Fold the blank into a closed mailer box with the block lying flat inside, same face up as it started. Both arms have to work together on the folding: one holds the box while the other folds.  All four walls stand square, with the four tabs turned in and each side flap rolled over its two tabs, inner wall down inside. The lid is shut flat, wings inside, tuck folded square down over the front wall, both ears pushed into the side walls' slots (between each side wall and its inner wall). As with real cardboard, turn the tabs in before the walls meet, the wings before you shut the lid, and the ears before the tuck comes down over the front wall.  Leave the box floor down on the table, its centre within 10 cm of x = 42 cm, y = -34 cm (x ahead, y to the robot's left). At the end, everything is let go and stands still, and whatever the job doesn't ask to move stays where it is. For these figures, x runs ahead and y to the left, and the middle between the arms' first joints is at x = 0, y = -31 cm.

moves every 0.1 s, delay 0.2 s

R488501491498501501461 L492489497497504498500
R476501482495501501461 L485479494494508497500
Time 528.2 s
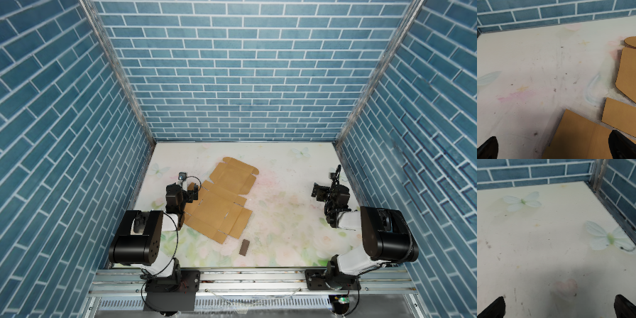C550 R611706378518540590598500481093 L440703379492542590599513503093

R466501474494502502480 L480466492492512496500
R467500471493504503500 L484458494492516495500
R472505469492507503500 L490465491489520494500
R475510467490508503500 L494476486485521493500
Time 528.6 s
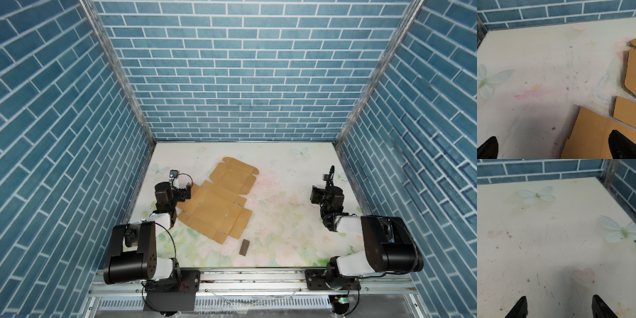C550 R600705373513543590599501485054 L431693378496545589599510500093

R476512465489509502500 L503491486487518494500
R477511465489510502500 L512498488491514496500
R477510465489510501500 L516502490494510497500
R478507467490511501500 L513498495498507498500
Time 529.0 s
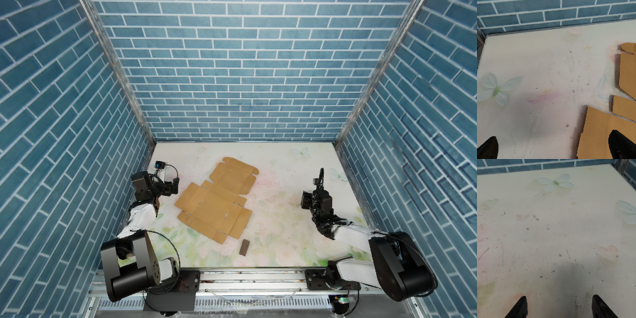C550 R586706364512550586599502485054 L425688375508555583599504488093

R479502471492511501500 L508492499501505499500
R479499472493511501500 L507488501503505500500
R480498471493512501500 L506488502503504500500
R479499471493511501500 L505488502503504501500
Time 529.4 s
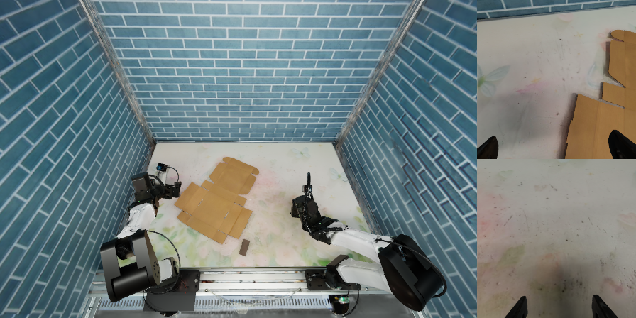C550 R574708354512559580599502483054 L427690373512558581599502485093

R480501470493511500500 L504488502503503501500
R481503469492511499500 L504487503503503501500
R481502470493511498500 L504487503504503500500
R481501471493511499500 L504487503504503500500
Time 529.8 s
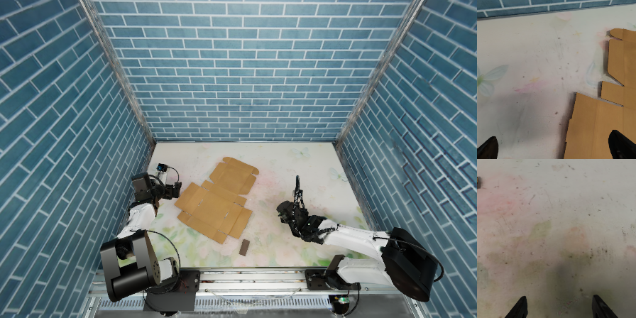C550 R561708345512566574598504481054 L427690373512559580599501484093

R481500471494511499500 L504486503504503501500
R482499471494510498500 L504486503504503501500
R481499471495509498500 L504486503504503501500
R480499471494509498500 L504486503504503501500
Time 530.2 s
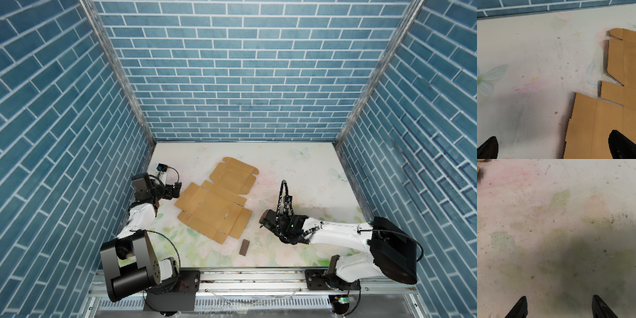C550 R549708336513572568597505477054 L427690373512559580599501484093

R480500471494508498500 L504487503504503501500
R479501471493508498500 L504487503503503500500
R479501470492507498500 L503490503503502500500
R479501470492506498500 L502492503
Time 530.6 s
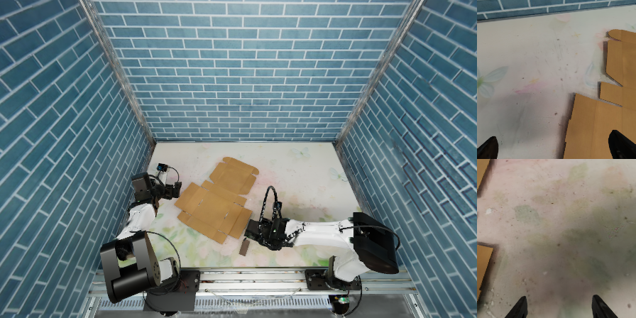C550 R537708328513576564596506473054 L428689373513558581599502483093

R479501469492506497500 L502493502
R479501469492506497500 L502493502
R479502469491505496500 L502493502
R483502472492505496500 L502494502
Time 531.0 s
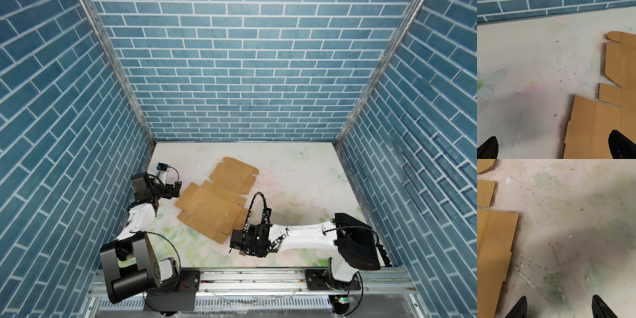C550 R524709319512581557595508469054 L428689373513557581598502483093

R493501479494505495500 L502494502
R497501482495504494500 L502494502
R499500484495503493500 L501495502
R498500485496503494500 L501495502
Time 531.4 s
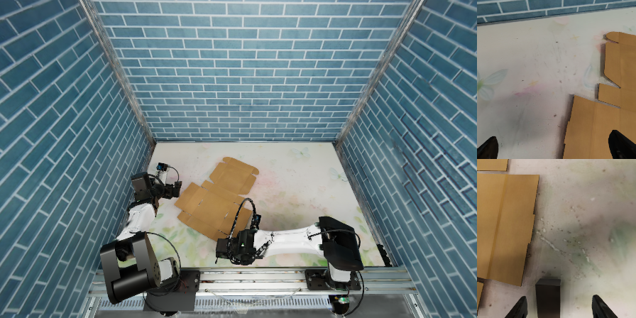C550 R515709312511585551594508466054 L428688373513557581598502483093

R499500486497502494500 L501495502
R503500489497502493500 L501495502
R504500491498502493500 L501495502
R505500492498502493500 L501495502
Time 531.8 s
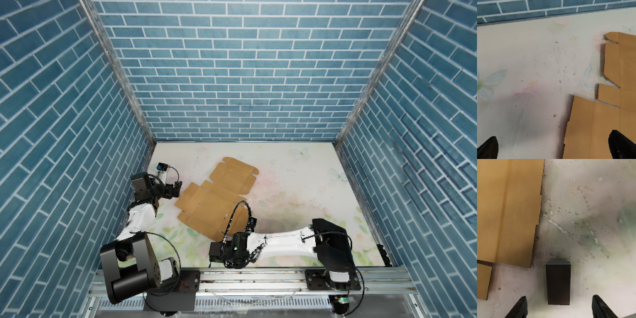C550 R510709308511587548593507465054 L428688373514557581598502482093

R506501492499501493500 L501495502
R506500492499501493500 L500496502
R505500492499501493500 L500497502
R507500495499501494500 L500498501
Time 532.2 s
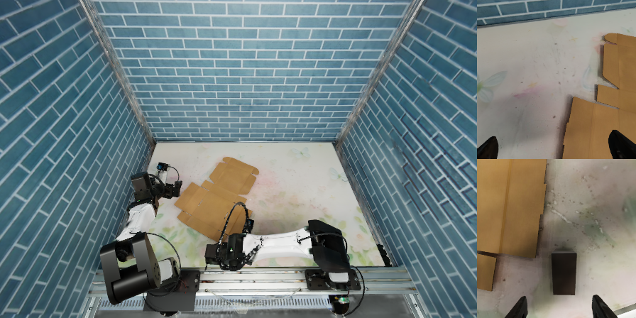C550 R508709306511588546593507464054 L428687373514556582598502482093

R510500497500501493500 L499498501
R512500498500501493500
R512500498500501493500
R512500498500500493500
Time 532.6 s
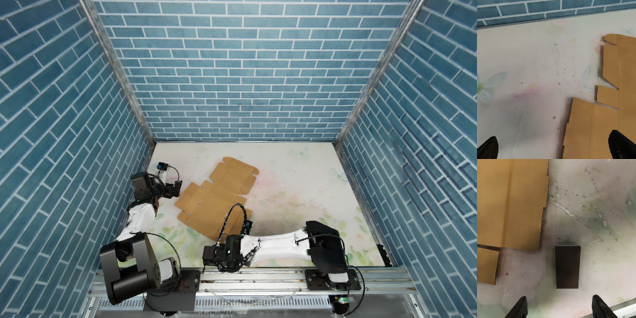C550 R507709305511589545593507463054 L429687373514556582598502482093

R512500499500500493500
R512500499501500493500
R511500499501500493500
R512500499501500493500
R511499499501500493500
R512499499501500493500
R512500499501500493500
R511500499501500493500
R511500499501500493500
R512499499501500493500
R511500499501500493500
R512500499501500493500
R512500499501500493500
R512500499501500493500
R511499499501500493500
R511500499501500493500
R510499500501500494500
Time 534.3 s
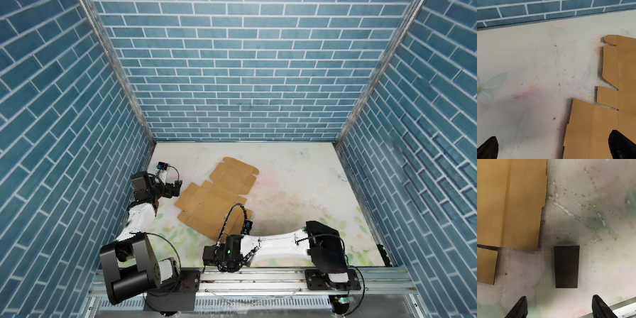C550 R507709305512589545593506463054 L429687373514556582598502482093

R509499500501500495500
R508499500501500495500
R508499500501500495500
R508509504501501495500
R508518508501501495500
R508518508501501496500
R508521508501501496500
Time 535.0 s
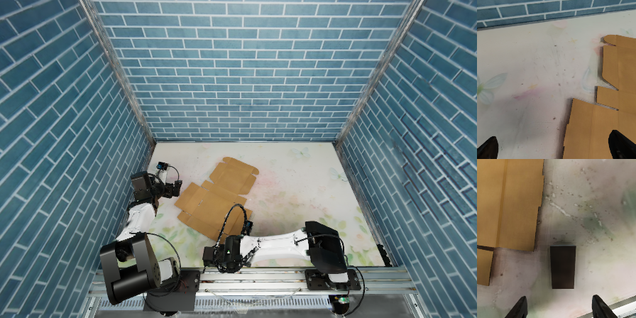C550 R507711305513588545593505463054 L429687373514556582598502482093

R507520510501501496500
R507517510501501496500
R508517509501500496500
R509515507501500496500
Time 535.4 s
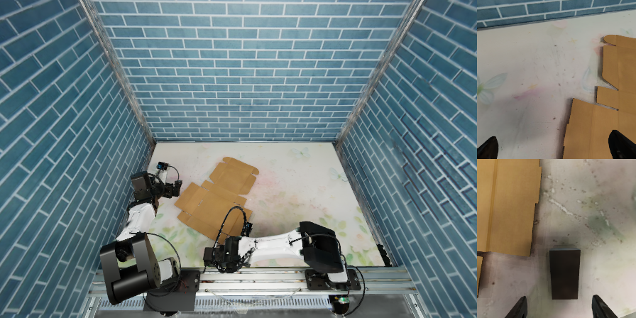C550 R508717306514588544592504462054 L429687373514556582598502482093

R509514507501500496500
R509511506501500496500
R509511506501499495500
R509511506501499495500
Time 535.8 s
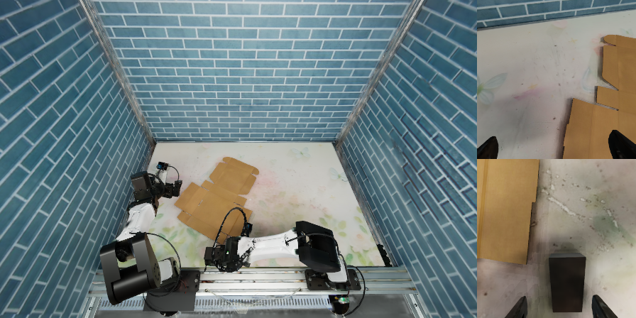C550 R508720307514589544592505462054 L429687373514556582598502482093

R510513506501499495500
R511514507501500495500
R510510507501500495500
R509507506501500495500
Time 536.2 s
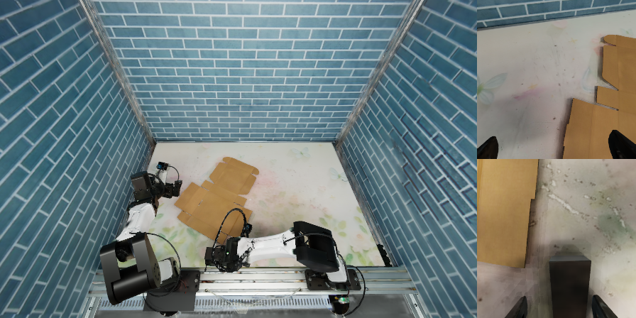C550 R508722307513589544592505462054 L429687373514556582598502482093

R509506506501500495500
R509506506501500495500
R509506506501500495500
R509506506501500495500
R509506506501500495500
R509506505501500495500
R508506504501500496500
R508506502500500496500
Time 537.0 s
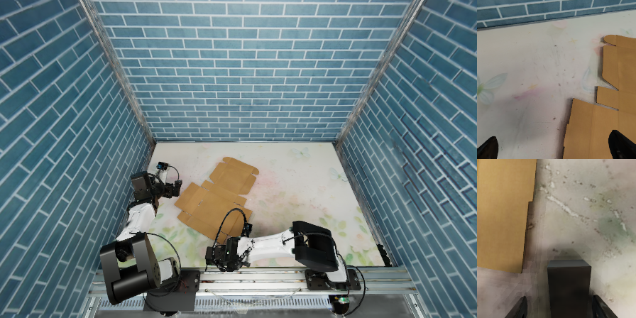C550 R508722308514588545592505462054 L429687374514556582598502482093

R507506501499500496500
R507506500499500497500
R507505500499500497464
R507504499499500497464
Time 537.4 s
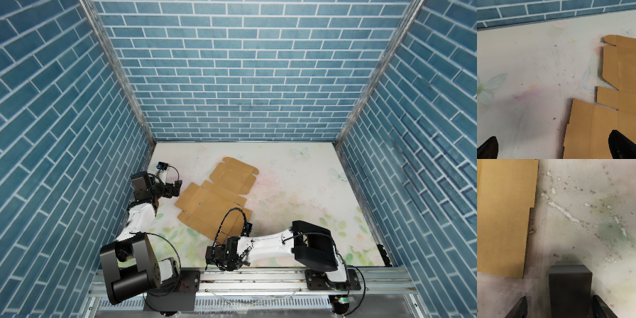C550 R508722309514588546593505462054 L429687374514556582598502482093

R508504498498500496481
R509504496498500496490
R509504496498500496490
R509504496498500496490
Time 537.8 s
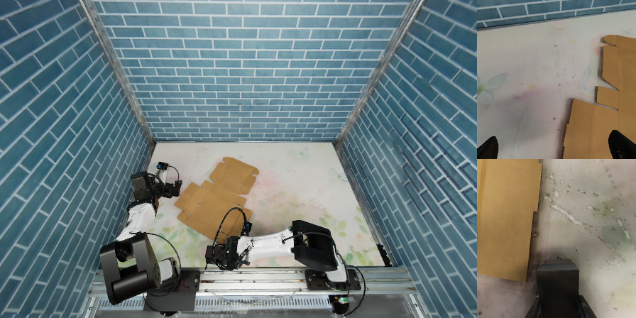C550 R508722309514587547592506462029 L429687374514556582598502482093

R509504496498500496490
R509504496498500496490
R508504496498500496490
R508504497498500496490
R508504497498500496490
R508504497498500496490
R508494497498500496490
R508485496498500496490
R506474499498498496490
R500464502498497498490
R488456510499493501490
R481452515500489503490
